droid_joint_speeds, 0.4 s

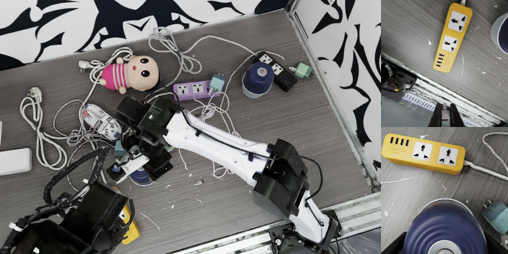R joints 45 131 116 -68 -28 -71, 285 88 96, -25 43 -87, 88 47 -1, 83. L joints -44 73 70 -86 0 -78, 139 174 179, 0 1 -100, 57 -82 -1, 10. Camera 147 -4 772, 30 -9 -95, -26 -96 1

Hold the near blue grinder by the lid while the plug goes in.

[0.10, -0.48, -0.64, 0.47, 0.16, 0.75, 0.53, 0.00, 0.00, 0.00, 0.00, 0.00, 0.00, 1.00]
